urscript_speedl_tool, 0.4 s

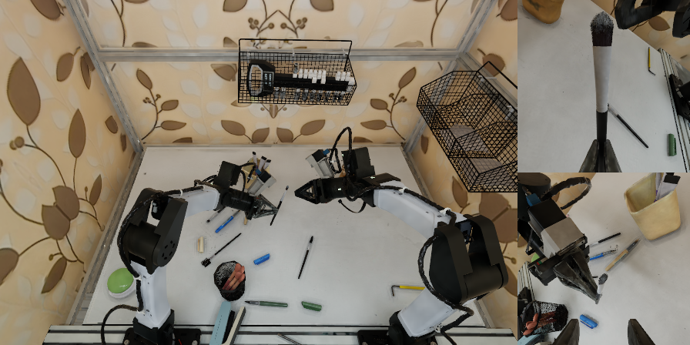R 121 669 504, -82 51 26, 55 58 61, 39. L 40 739 486, 91 41 -5, 18 -50 -85, 6. Camera 857, -1 75 66, 100 1 0

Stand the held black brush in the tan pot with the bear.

speedl(in_tool([0.001, -0.002, 0.000, 0.00, 0.01, 0.01]), a=5) # right
rq_move(146) # right
speedl(in_tool([0.000, 0.000, 0.000, -0.01, 0.00, 0.00]), a=5) # left
rq_move(255) # left
